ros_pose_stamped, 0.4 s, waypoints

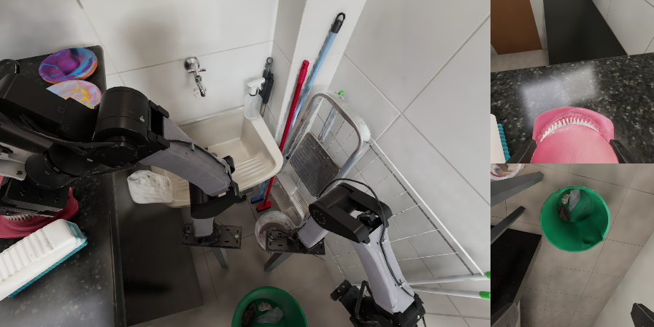R -202 -279 267, -8 11 -99, -79 -61 -1, 92. L -65 399 725, -22 85 -48, 97 26 0, 58. Camera -182 39 1055, 51 1 -86, 6 -100 2
right_pose: {position: {x: -0.2019, y: -0.2791, z: 0.2666}, orientation: {x: -0.896, y: 0.439, z: 0.059, w: 0.033}}
right_gripper: {position: 0.0915}
left_pose: {position: {x: -0.0646, y: 0.3995, z: 0.7250}, orientation: {x: -0.525, y: -0.681, z: -0.311, w: 0.405}}
left_gripper: {position: 0.0584}

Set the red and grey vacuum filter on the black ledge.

right_pose: {position: {x: -0.2017, y: -0.2789, z: 0.2665}, orientation: {x: -0.896, y: 0.439, z: 0.059, w: 0.033}}
right_gripper: {position: 0.0920}
left_pose: {position: {x: -0.0637, y: 0.4008, z: 0.7255}, orientation: {x: -0.526, y: -0.678, z: -0.316, w: 0.405}}
left_gripper: {position: 0.0877}
